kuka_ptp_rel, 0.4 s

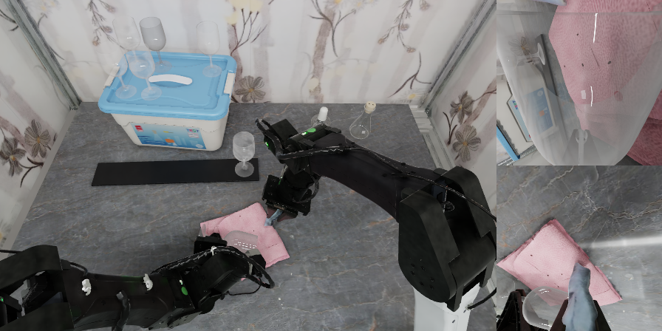R joints 32 117 91 -61 -17 46, 313 -54 68, -11 27 -96, -24 -94 -24, 21. L joints -61 96 31 14 -44 54, 266 84 37, 83 -4 -56, -56 12 -82, 7. Camera -6 -2 712, 58 2 -81, 2 -100 -1

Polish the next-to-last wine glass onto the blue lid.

R: PTP_REL {A1 0.00, A2 0.07, A3 0.12, A4 -0.09, A5 0.02, A6 0.00}
R: GRIP(0.0)
L: PTP_REL {A1 5.80, A2 6.34, A3 7.28, A4 0.02, A5 -0.03, A6 -0.08}
L: GRIP(0.0)
